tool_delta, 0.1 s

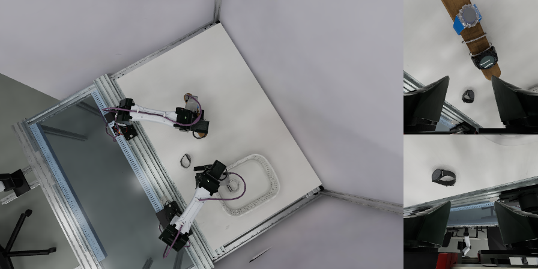R -8 1256 -73, -9 100 5, 12 6 -99, 85. L -44 1244 209, 9 91 40, 99 -4 -12, 83. Camera 1397, 1 99 12, 100 -1 0

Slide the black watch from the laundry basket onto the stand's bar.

R487462522503486502499 L534485508506493486501
